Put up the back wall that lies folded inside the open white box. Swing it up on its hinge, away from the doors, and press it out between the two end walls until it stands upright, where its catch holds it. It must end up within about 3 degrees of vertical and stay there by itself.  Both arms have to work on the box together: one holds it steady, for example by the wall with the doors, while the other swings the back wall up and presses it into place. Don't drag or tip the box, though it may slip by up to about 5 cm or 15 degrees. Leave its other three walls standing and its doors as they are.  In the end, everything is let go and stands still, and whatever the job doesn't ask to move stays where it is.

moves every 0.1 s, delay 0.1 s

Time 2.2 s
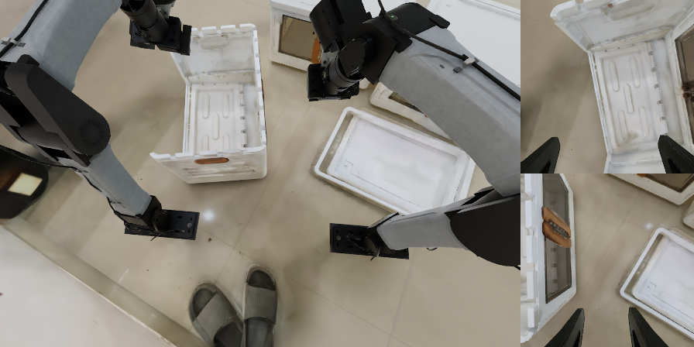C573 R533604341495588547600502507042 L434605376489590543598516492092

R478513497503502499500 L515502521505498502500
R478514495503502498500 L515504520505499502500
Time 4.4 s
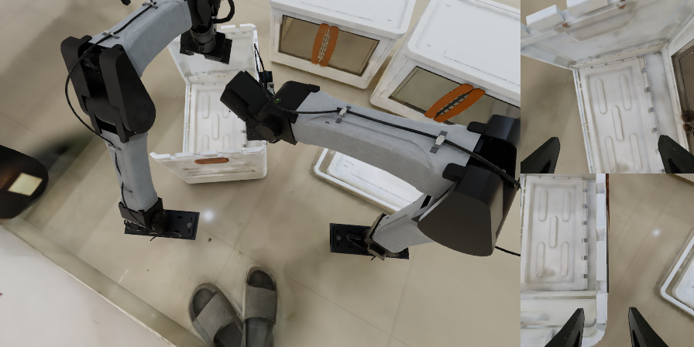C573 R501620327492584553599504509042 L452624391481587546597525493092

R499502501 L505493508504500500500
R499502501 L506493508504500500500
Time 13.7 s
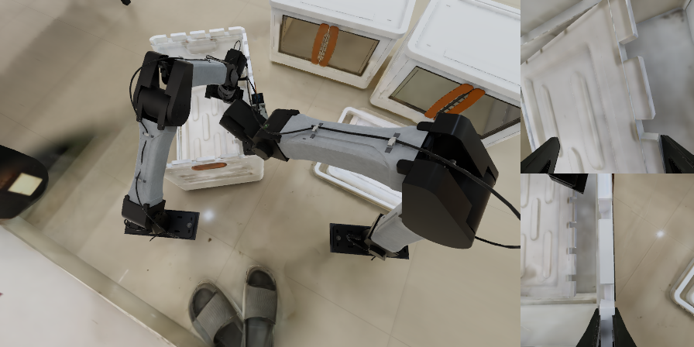C573 R497634325489585552599504516011 L453674391467586539592539493093

R512508503500506496490 L466421505503503529500
R513508504500506496490 L460427506505503521500
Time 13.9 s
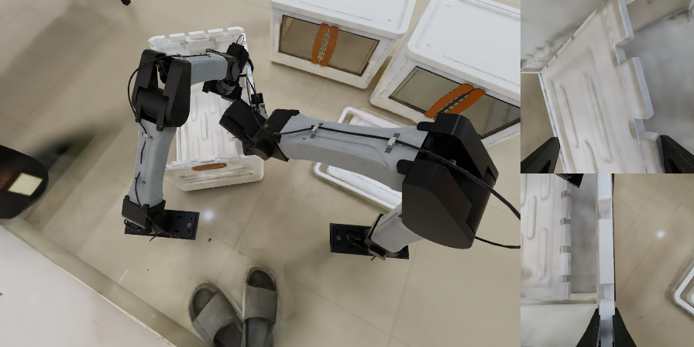C573 R496634325488585552598503517011 L451666390458582538586549490093

R515509504500508497490 L458433508507502512500
R516509505500509497490 L451439507508501506500
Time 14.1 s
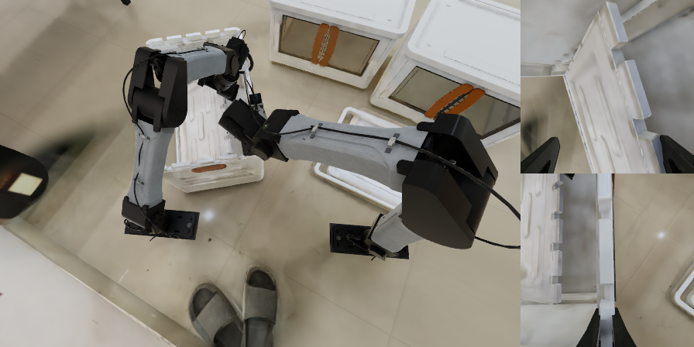C573 R496634324487585551598503518011 L447657390452578540581557486093

R516509504500509497490 L445444507509500503500
R516509504500509496490 L456458505507499503500
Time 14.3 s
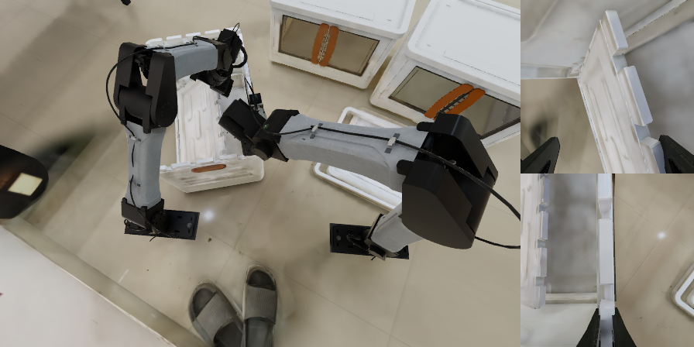C573 R496634324487585551598504519010 L442652391451576542580558488093

R517509504500509496490 L475471501504500502500
R517509505500509496490 L495482500
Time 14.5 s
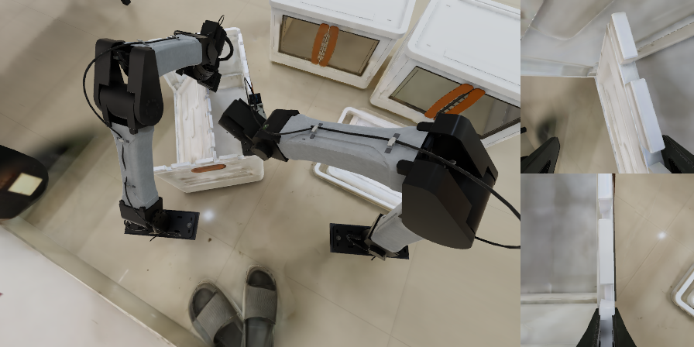C573 R495634324487585551598504519010 L433647392448574543579561491093

R517509505500509496490 L506484500503503499500
R517509505500509496490 L507483501503502498500
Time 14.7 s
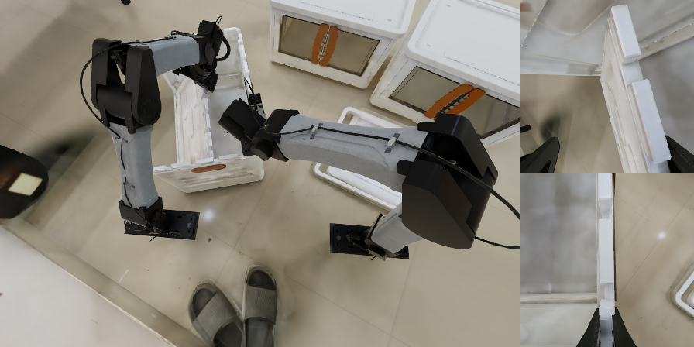C573 R495634324487585551598504519010 L431647392447573542578562491093

R517509505500509496490 L507483501503502498500
R517509504500509496490 L507483501503502497500
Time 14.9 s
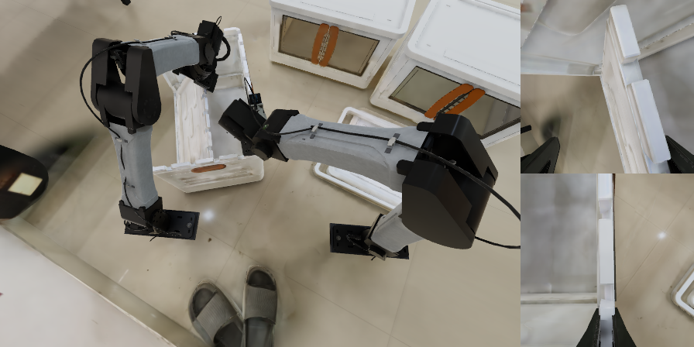C573 R495634324487585551598504519010 L431647392447573542578562491093

R517509505500509496490 L507485501503502497500
R517509505500509496490 L506489502503501497500
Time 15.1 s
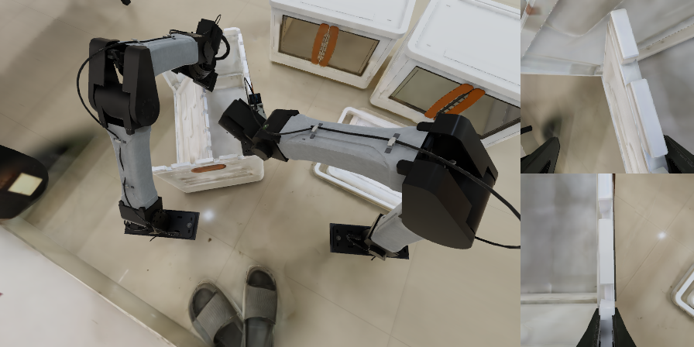C573 R495634324487585551598504519010 L431645391447573543578562491093

R517509505500509496490 L504496501
R517509505500509496490 L504501501
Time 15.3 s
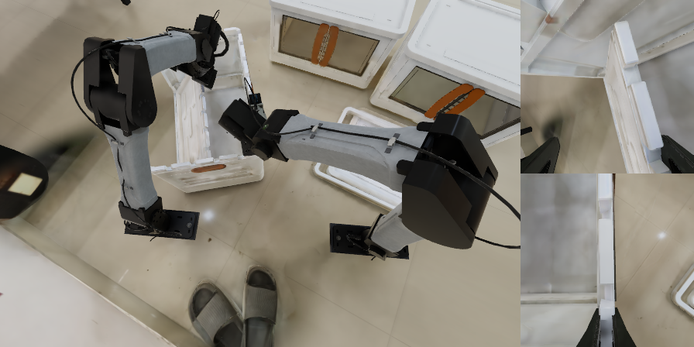C573 R495634324487585551598504519010 L431642392448573545578561492093

R517509505500509496490 L504503500
R517509504500509496490 L503503500
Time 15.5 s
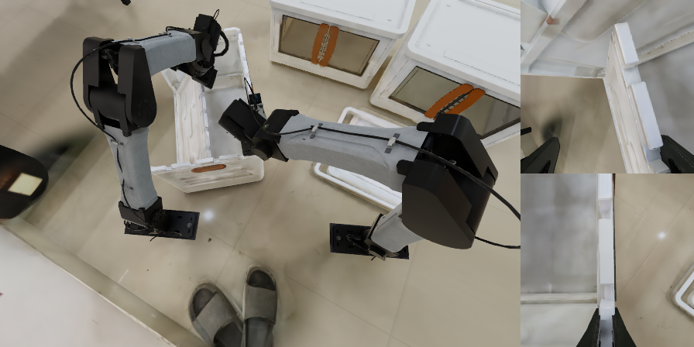C573 R495634324487585551598504519010 L431642392448573545579561492093

R517509505500509496490 L502502500
R517509505500509496490 L502502500
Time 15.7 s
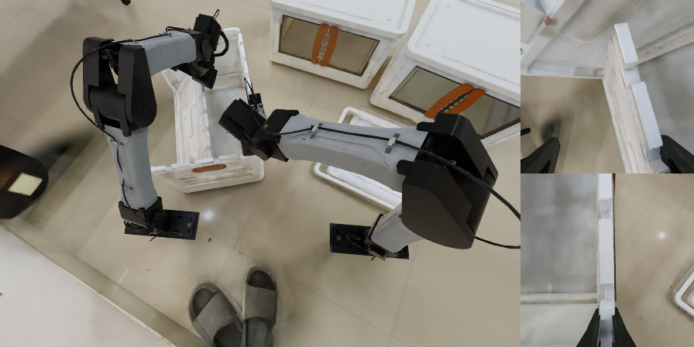C573 R495634324487585551598504519010 L432642392449573545579561492093

R517509505500509496490
R517509505500509496490
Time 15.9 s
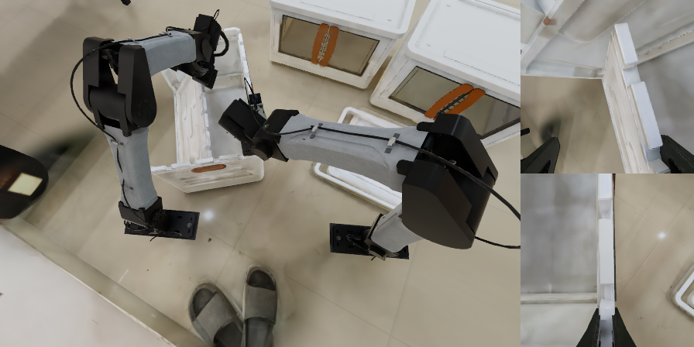C573 R495634324487585551598504519010 L432643392449573545579560491093

R517509505500509496490 L491502498
R517509504500509496490 L480502496
R517509505500509496490 L469497487497498502500
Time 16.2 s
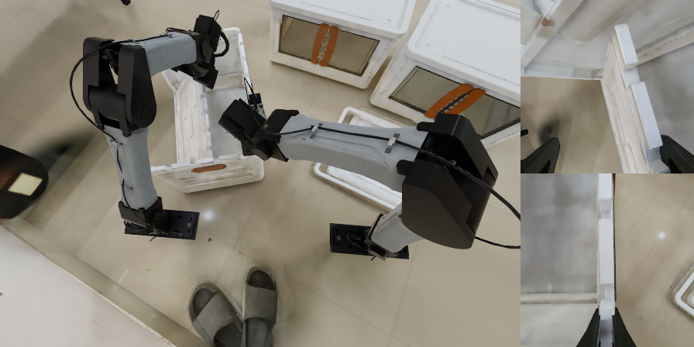C573 R495634324487585551598504519010 L432643392451573547580559492093

R517509505500509496490 L459492480494497503500
R517509505500509496490 L455490472494494503500
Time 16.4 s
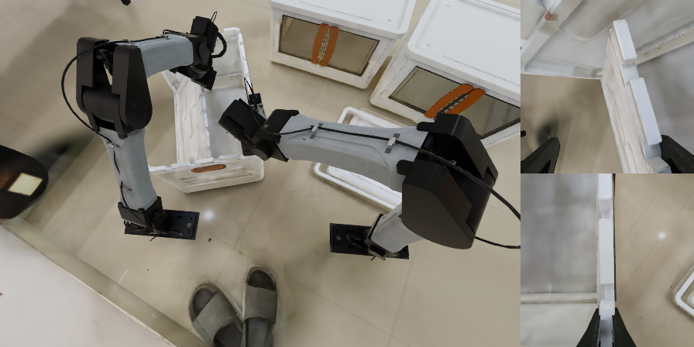C573 R495634324487585551598504519010 L430642390451574546580559492093

R517509505500510496490 L457491466494493501500
R517509505500510496490 L464493465494494500500
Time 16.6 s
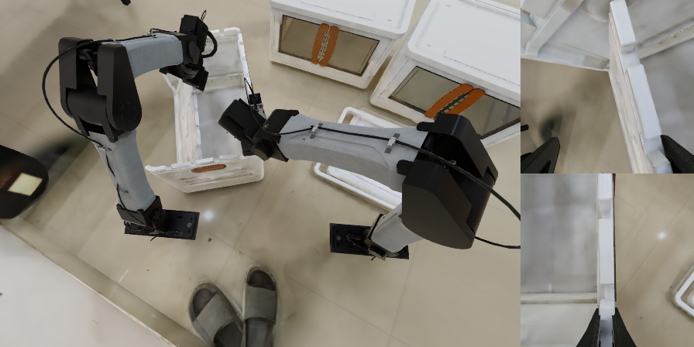C573 R495634324487585551598504519010 L422639384449575542581559494093

R517509505500510496490 L469494463494494499500
R517509505500510496490 L473494461495494498500
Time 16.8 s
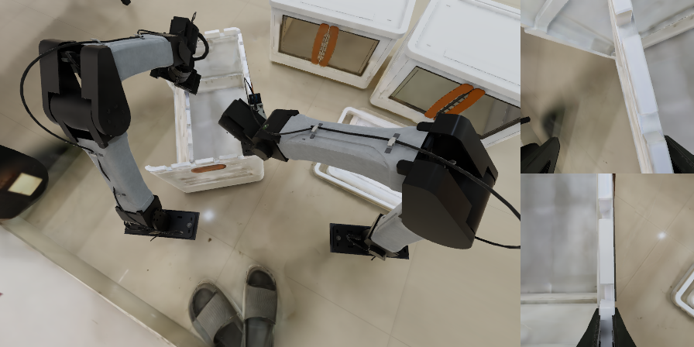C573 R495634324487585551598504519010 L419638380448575540581559495093

R517509505500510496490 L475495459495493496500
R517509505500510497490 L481497472497494497500
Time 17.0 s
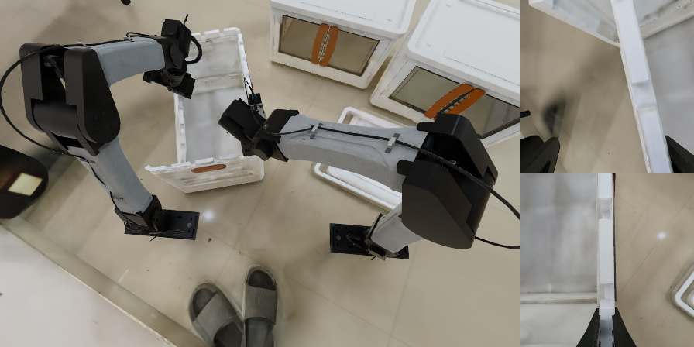C573 R495634324487585551598503519010 L415637373448577537581558495093

R517509505500510497490 L481499472497493496500
R517509505500510496490 L481501466496493495500
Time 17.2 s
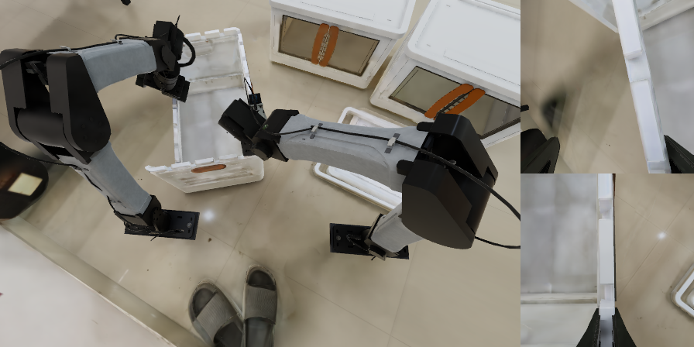C573 R495634324487585551598503519010 L413635369448578535582556496093

R517509505500510496490 L479501461496492494500
R517509505500510497490 L472496469497492495500
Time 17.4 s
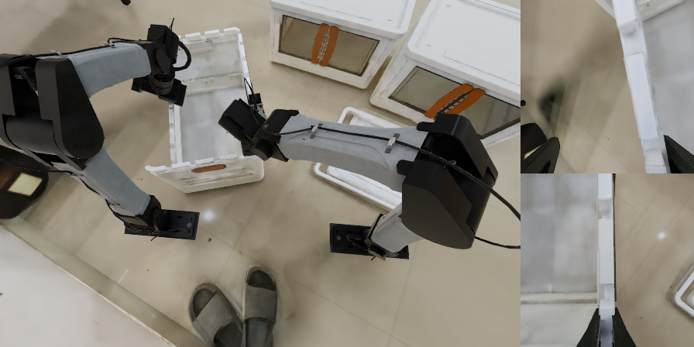C573 R495634324487585551598503519010 L410635363449580532584554498093

R518509505500510497490 L469495478498492497500
R518509505500510496490 L469496484497493498500
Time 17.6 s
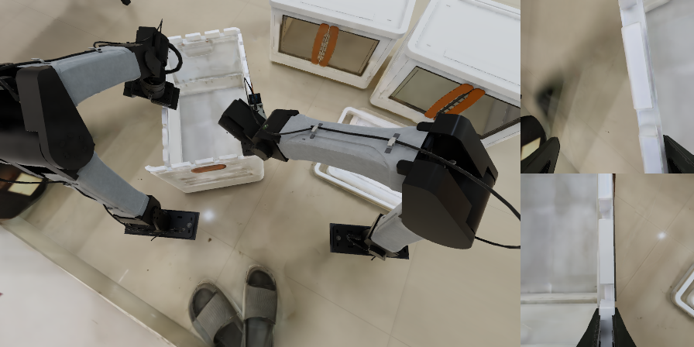C573 R495634324487585551598503519010 L407634359451582530586551501093

R518509505500510496490 L473497487497494502500
R519509505500510497490 L468495488497495505500
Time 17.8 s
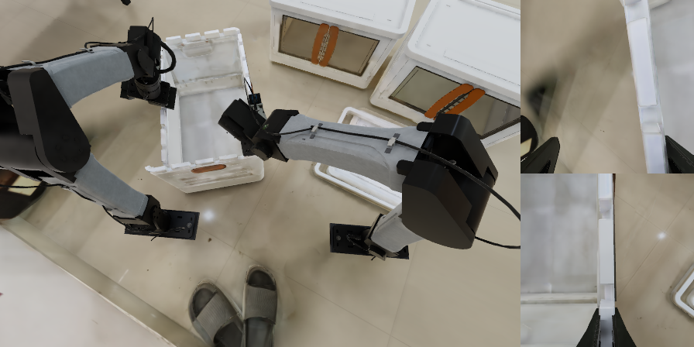C573 R495634324487585551598503519010 L406634358456585530589546503093

R519509505500510497490 L464494487496495508500
R520509505500510497490 L461494485496495510500
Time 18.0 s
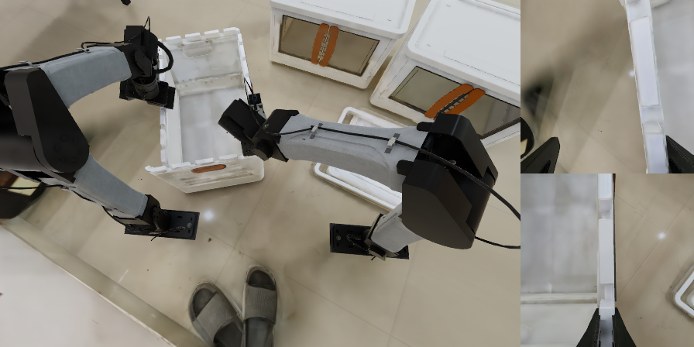C573 R495634324487585551598503519010 L405634358458586530590544503093

R520509505500510497490 L460494485496495512500
R520509505500510497490 L461494486495495512500
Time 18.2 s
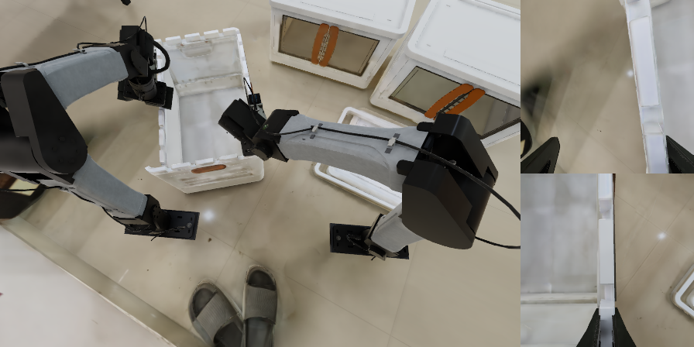C573 R495634324487585551598503520010 L404634357458586530590543503093

R521509505500511497490 L460494486495495513500
R521509505500511497490 L460494486495495513500
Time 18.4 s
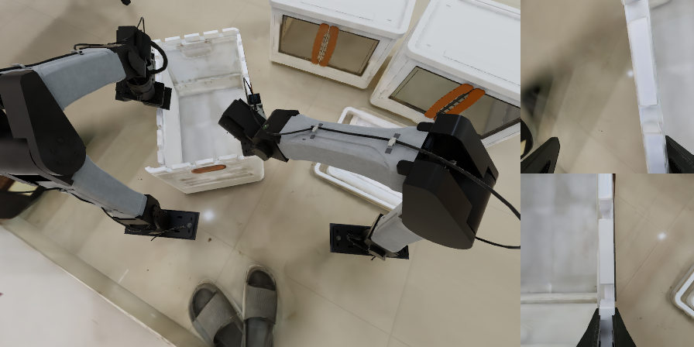C573 R495634324487585551598503520010 L403634357458586530590543503093

R521509505500511497490 L460494486495495513500
R521509505500511497490 L463495487495495511500
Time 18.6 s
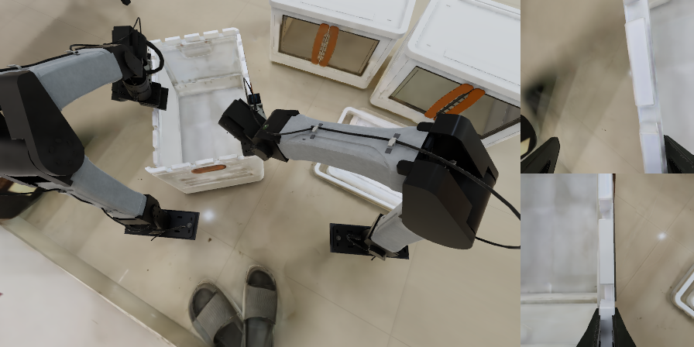C573 R495634324487585551598503520010 L397633355452584527587548505093

R521509505500511497490 L477499491496498507500
R521509506500511497490 L483500493497498505500
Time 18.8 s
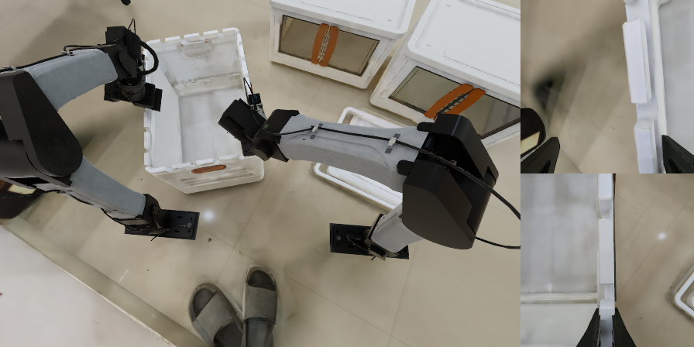C573 R495634324487585551598503520010 L396632355451583527587549505093

R521509506500511497490 L483500492497498505500
R521509506500511497490 L483500492497497505500
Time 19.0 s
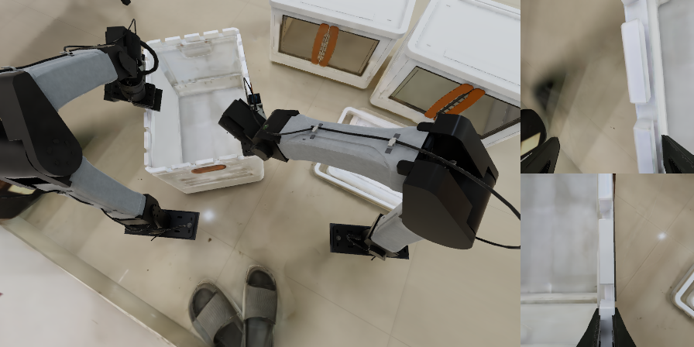C573 R495634324487585551598503520010 L396632355451583528587549505093

R521509506500511497490 L483500492497497505500
R521509505500511497490 L483500492496497505500
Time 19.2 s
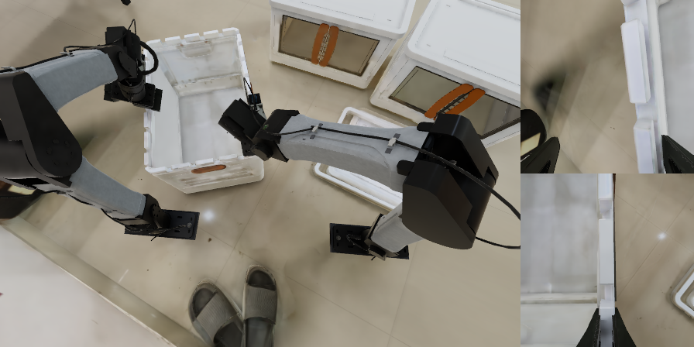C573 R495634324487585551598503520010 L396632355452583528587549505093

R521509505500511497490 L484500493497497505500
R521509506500511497490 L484499493497497506500
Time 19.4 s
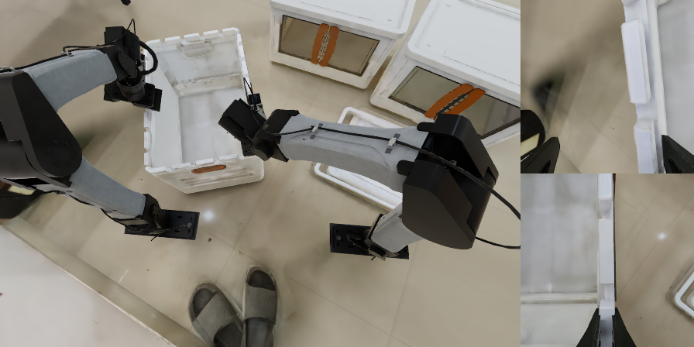C573 R495634324487585551598503520010 L396632355452583528587548505093

R521509505500511497490 L484499493497497506500
R521509505500511497490 L484500493497497506500
R521507506500511497490 L493501496498499502500
R521504506500511497490 L502502499498501498500
R511501503500505498490 L508498500
R501498501500500500490 L513493502
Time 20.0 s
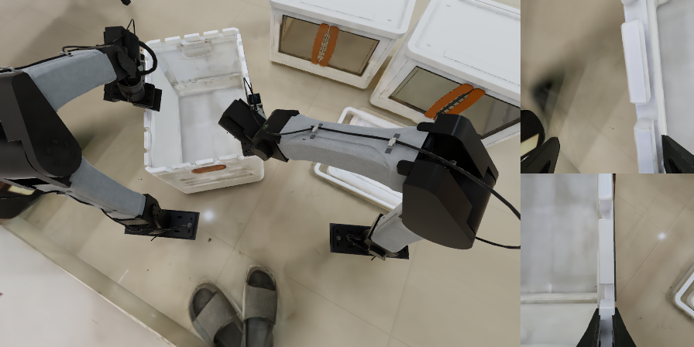C573 R495634324487585551598503520010 L396633355453584528588548504093

R502499501500500500532 L517482505
R503499501500500500532 L519470510
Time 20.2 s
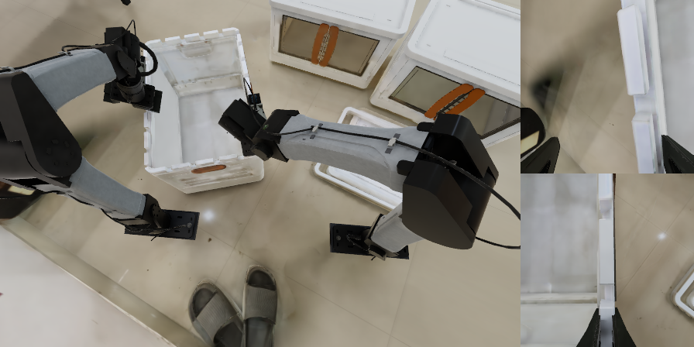C573 R496634324487585551598503520015 L396632353453585524588548502093

R502496501500501500521 L521460516506500499500
R496488504502500503500 L522455518507500498500
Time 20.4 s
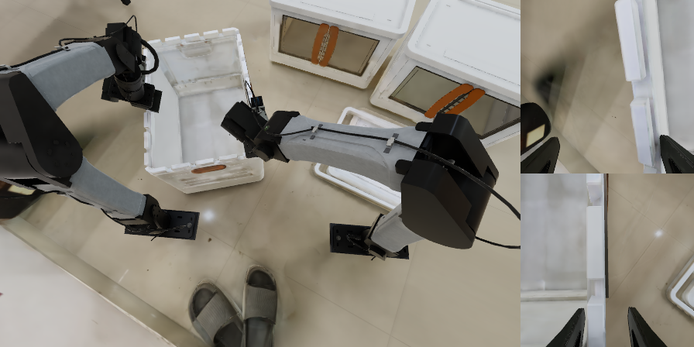C573 R498636323489586550598501520041 L397629352452585521587550500093

R495480504502500503500 L520456516507500497500
R495472503502500503500 L518460515507500497500
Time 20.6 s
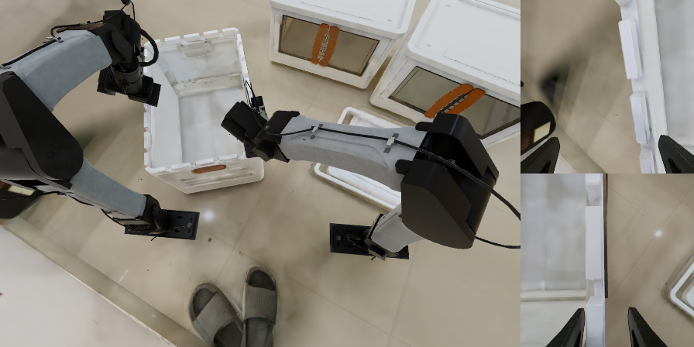C573 R498636323490586549598501520041 L399622353451584521587550500093

R493463505502500504500 L516469514507500497500
R490457506504500505500 L515477513506500497500
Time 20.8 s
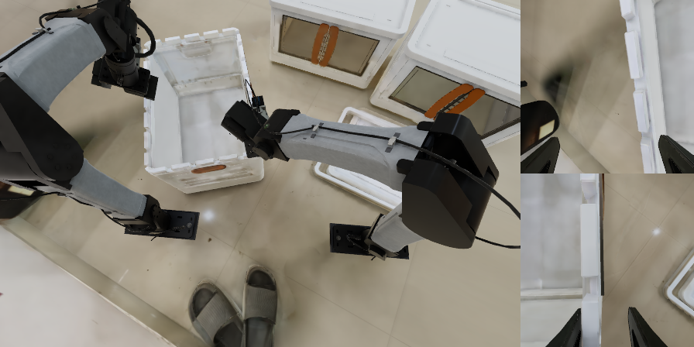C573 R499635323493588547598498519041 L400616354451584523586550501093

R486454508505499508500 L514483511505500497500
R486453510507500508500 L514486510505501496500
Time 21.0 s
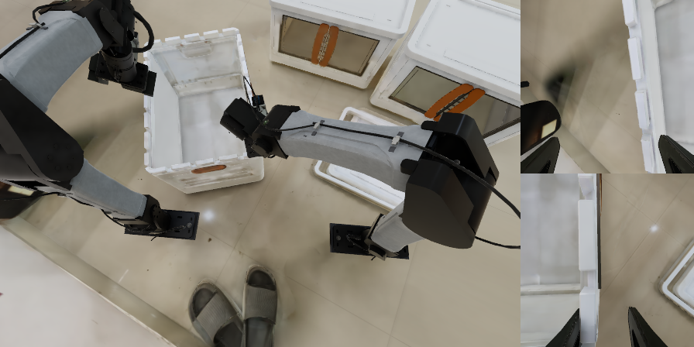C573 R500634322494589546598497519041 L400614354450584523586551502093

R487458510507500509500 L514489510505501496500
R486457511508500509500 L514490510504501496500
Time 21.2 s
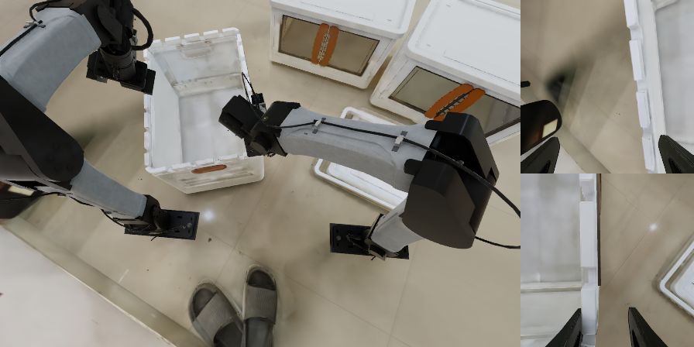C573 R500632322494589545598496520041 L400613354450584523586551502093

R487457510508500509500 L514490510504501496500
R487456511508500509500 L514490510505501496500
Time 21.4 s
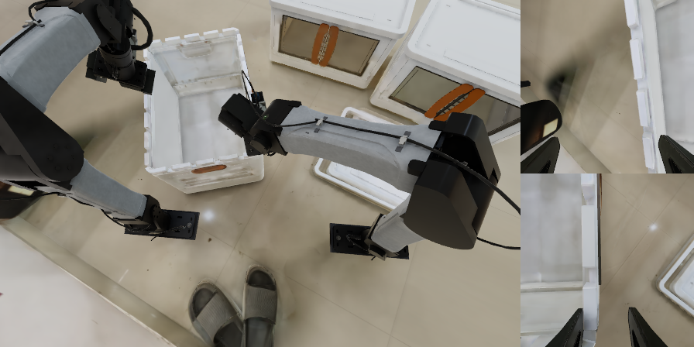C573 R500631322494589545598496520041 L400612354450584523586551502093

R487456510508500509500 L514492509504501496500
R487456510508500509500 L514492509504501496500
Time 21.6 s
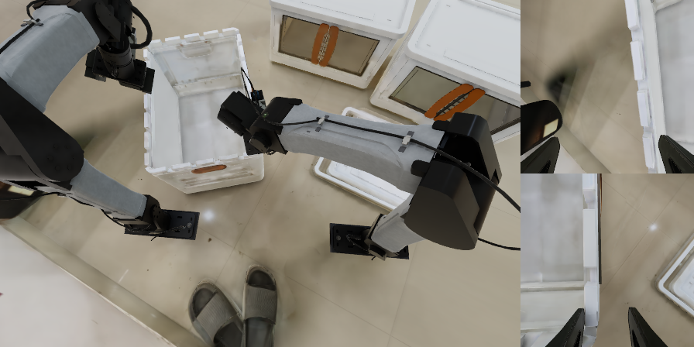C573 R499629322494589545598496520041 L400612354450584523586551502093

R487457510508500509500 L515491510504501496500
R488459510508500509500 L515492510504501496500
